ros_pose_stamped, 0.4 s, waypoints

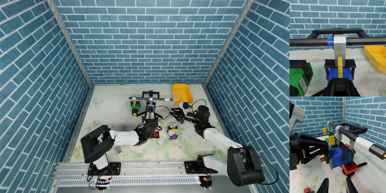R 292 -131 210, 44 89 -11, 90 -45 0, 27. L 315 8 197, 99 -10 -10, -10 -99 4, 22. Camera -127 61 877, 64 -2 -77, -2 -100 1
right_pose: {position: {x: 0.2920, y: -0.1312, z: 0.2101}, orientation: {x: -0.632, y: -0.392, z: -0.569, w: 0.351}}
right_gripper: {position: 0.0268}
left_pose: {position: {x: 0.3145, y: 0.0080, z: 0.1968}, orientation: {x: 0.743, y: -0.023, z: 0.668, w: 0.046}}
left_gripper: {position: 0.0217}

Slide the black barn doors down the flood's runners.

right_pose: {position: {x: 0.2921, y: -0.1316, z: 0.2109}, orientation: {x: -0.632, y: -0.391, z: -0.570, w: 0.352}}
right_gripper: {position: 0.0267}
left_pose: {position: {x: 0.3145, y: 0.0080, z: 0.1828}, orientation: {x: 0.737, y: -0.018, z: 0.674, w: 0.044}}
left_gripper: {position: 0.0183}
